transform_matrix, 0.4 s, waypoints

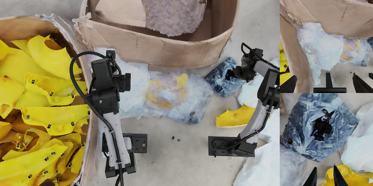R 403 -367 165, 1 -1 -100, -16 -99 1, 26. L 268 305 617, 48 -1 -88, 0 -100 1, 92. Camera 58 195 1504, 17 1 -99, 3 -100 0
right matrix: 0.986 -0.165 0.009 0.403 -0.164 -0.986 -0.011 -0.367 0.010 0.009 -1.000 0.165; gripper: 0.026
left matrix: 0.879 -0.001 0.476 0.268 0.006 -1.000 -0.013 0.305 0.476 0.014 -0.879 0.617; gripper: 0.092

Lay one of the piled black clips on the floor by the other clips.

right matrix: 0.832 -0.554 -0.019 0.406 -0.554 -0.833 0.003 -0.375 -0.017 0.008 -1.000 0.145; gripper: 0.025
left matrix: 0.879 -0.001 0.477 0.268 0.006 -1.000 -0.013 0.305 0.477 0.014 -0.879 0.617
